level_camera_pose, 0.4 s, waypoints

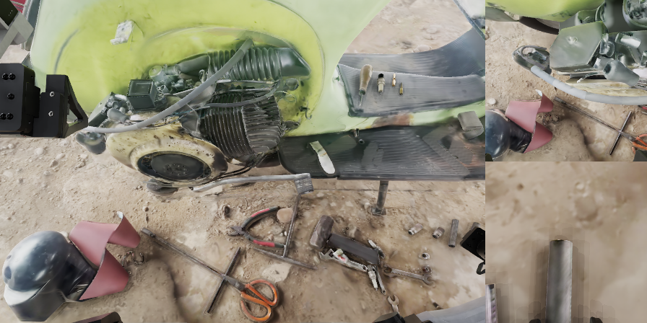R 667 735 181, 41 78 48, 76 0 -65, 32. L -257 249 213, 0 89 45, 100 0 1, 92. Camera 755, 0 86 52, 100 0 0
R667684295541578548576500435032 L436562303500589545600500501092

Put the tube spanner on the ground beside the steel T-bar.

R661668294539578549577501436033
